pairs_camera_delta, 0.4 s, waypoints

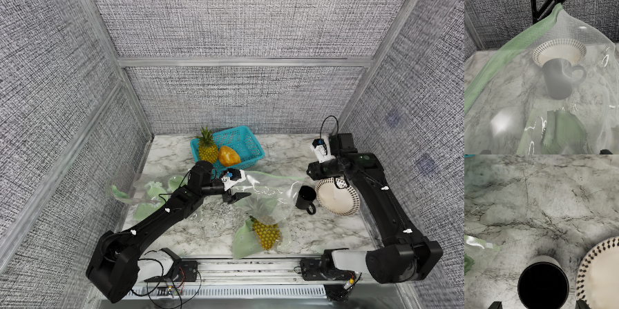R 333 67 777, -12 18 98, 97 -18 15, 50. L 50 115 728, 94 -1 35, 19 86 -48, 71. Camera 887, 0 -63 -78

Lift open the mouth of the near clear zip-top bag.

R: position x=-4 y=-3 z=+1 rotation rx=+1.9 ry=-0.9 rz=-1.0 grip=+1 | L: position x=-13 y=+33 z=-36 rotation rx=+24.7 ry=-15.0 rz=+8.7 grip=-4
